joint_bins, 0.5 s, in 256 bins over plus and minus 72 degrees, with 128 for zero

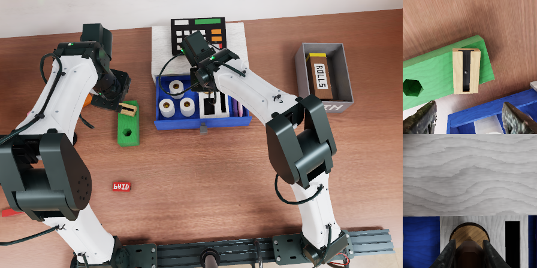R joints 29 133 108 -43 12 29, 483 -17 70, 42 -2 -91, -2 -100 1, 21. L joints -2 116 95 -62 0 -74, 416 235 116, 12 0 -99, 94 -31 11, 50. Camera 72 30 786, 32 -2 -95, -7 -100 0

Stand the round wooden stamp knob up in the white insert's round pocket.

128 127 127 129 128 128 88 128 135 128 129 127 129 134
